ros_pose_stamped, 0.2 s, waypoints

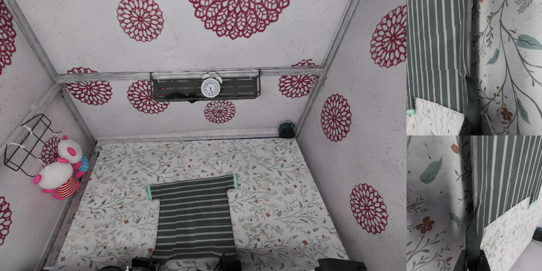R 120 -120 58, 68 -1 -74, 74 0 68, 11. L 121 126 60, 55 -41 -73, -80 0 -61, 11. Camera -61 -44 887, 69 -1 -72, -3 -100 -2
right_pose: {position: {x: 0.1197, y: -0.1195, z: 0.0583}, orientation: {x: 0.659, y: 0.658, z: 0.252, w: 0.262}}
right_gripper: {position: 0.0114}
left_pose: {position: {x: 0.1211, y: 0.1263, z: 0.0597}, orientation: {x: -0.609, y: 0.702, z: -0.361, w: 0.082}}
left_gripper: {position: 0.0113}

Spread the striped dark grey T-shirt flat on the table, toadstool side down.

right_pose: {position: {x: 0.1194, y: -0.1216, z: 0.0575}, orientation: {x: 0.659, y: 0.659, z: 0.249, w: 0.264}}
right_gripper: {position: 0.0000}
left_pose: {position: {x: 0.1215, y: 0.1276, z: 0.0579}, orientation: {x: -0.607, y: 0.705, z: -0.357, w: 0.087}}
left_gripper: {position: 0.0000}
